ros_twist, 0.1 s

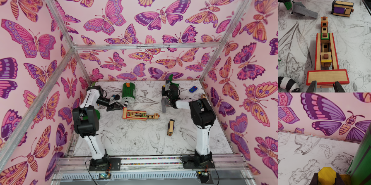R 574 -157 102, 93 18 -31, 19 -98 1, 22. L 339 210 161, -5 -83 -56, -100 6 1, 26. Camera -105 73 888, 62 0 -78, -2 -100 -1

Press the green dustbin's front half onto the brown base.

right_twist: {linear: {x: -0.057, y: 0.163, z: 0.124}, angular: {x: -0.24, y: -0.06, z: 0.21}}
right_gripper: {position: 0.000}
left_twist: {linear: {x: 0.000, y: 0.000, z: 0.000}, angular: {x: 0.00, y: 0.00, z: 0.00}}
left_gripper: {position: 0.026}
